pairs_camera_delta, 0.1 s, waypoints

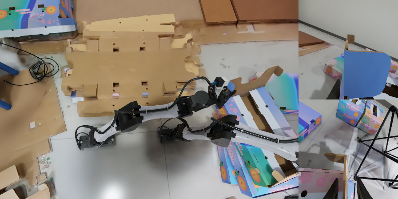R 666 228 625, 81 16 56, 32 68 -65, 27. L 374 -44 765, 92 -39 3, 32 71 -63, 26. Camera 1017, 3 -36 -93

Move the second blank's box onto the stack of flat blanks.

R: position x=-2 y=-1 z=-5 rotation rx=-0.8 ry=+0.5 rz=-0.4 grip=+1 | L: position x=+0 y=+0 z=+1 rotation rx=+0.9 ry=-0.3 rz=+0.1 grip=+1
